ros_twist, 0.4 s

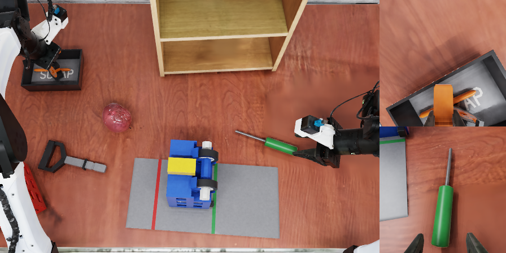R 300 -246 50, 19 71 -68, 97 -25 1, 45. L 541 384 67, 37 0 -93, -48 -86 -19, 17. Camera 22 22 855, 37 0 -93, 0 -100 0

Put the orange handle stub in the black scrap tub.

right_twist: {linear: {x: 0.000, y: 0.000, z: 0.000}, angular: {x: 0.00, y: 0.00, z: 0.00}}
right_gripper: {position: 0.046}
left_twist: {linear: {x: -0.043, y: -0.051, z: 0.003}, angular: {x: 0.01, y: 0.03, z: 0.02}}
left_gripper: {position: 0.000}
